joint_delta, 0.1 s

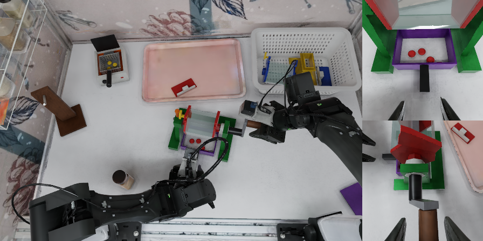R joints 15 85 62 -46 -30 -57, 294 -143 153, 18 56 -81, 97 -24 4, 50. L joints -72 89 34 -6 -40 -48, 195 48 55, 72 -16 -67, -23 -97 -1, 44. Camera -11 7 905, 40 8 -91, 2 -100 -8

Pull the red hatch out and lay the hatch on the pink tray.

R499487504470475503501 L501495502497498502501
